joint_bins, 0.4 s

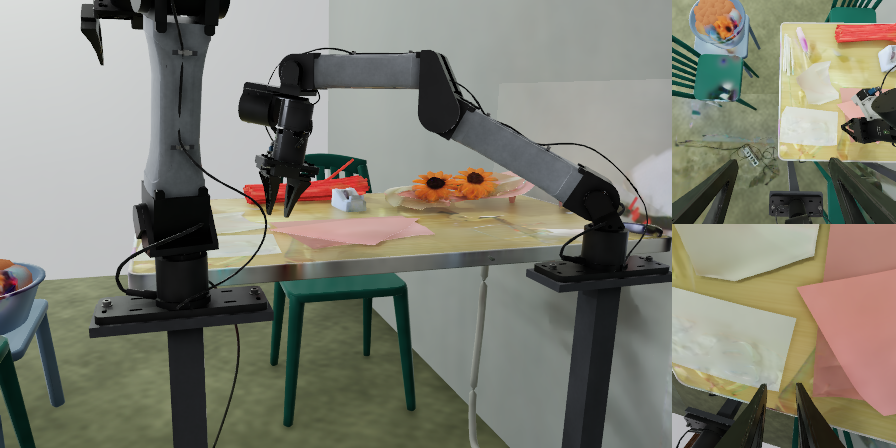R joints 53 152 153 -81 -6 48, 304 131 61, 0 19 -98, 10 -98 -19, 31. L joints 14 76 99 -83 6 11, 276 359 314, 51 1 -86, 2 -100 0, 92. Camera -709 325 262, 94 -28 -22, -28 -96 1

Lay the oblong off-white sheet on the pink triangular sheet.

131 130 125 136 129 150 88 128 128 128 128 128 128 255
